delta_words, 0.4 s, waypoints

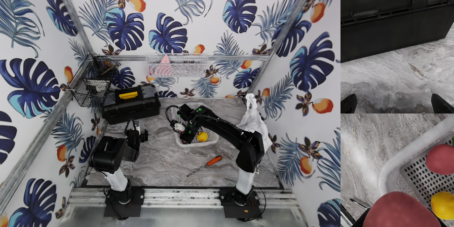R 91 722 417, -16 99 7, 47 2 89, 61. L -223 820 531, -9 40 91, 99 11 5, 94. Camera 878, 0 77 64, 100 0 0

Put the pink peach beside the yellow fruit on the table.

R left 52 up 4 near 90 tipaway 1 cw 1 tipright 1 close 4
